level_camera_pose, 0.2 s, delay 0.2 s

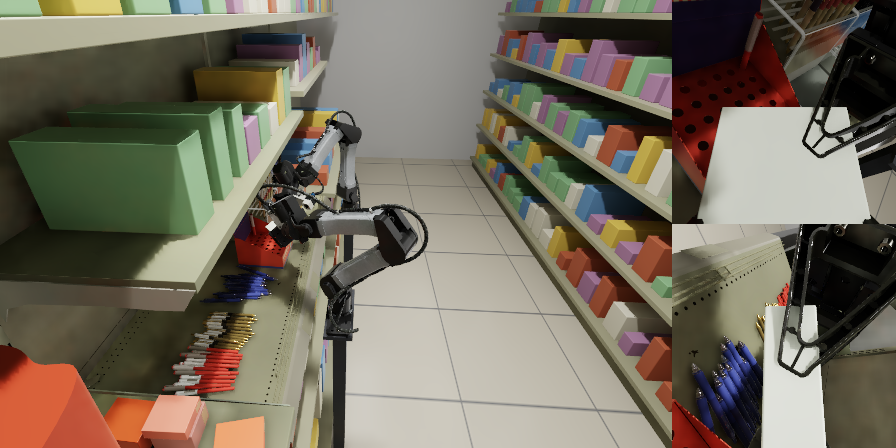R -184 623 1077, -8 32 -95, -35 -90 -27, 22. L -174 626 1026, -35 47 81, 71 -43 56, 70. Camera 804, 0 51 86, 100 0 0
R454656519492532405465410473022 L457656507465547581571457556070

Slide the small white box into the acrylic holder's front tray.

R454656519492532405465410473018 L457656507465547581571457556093
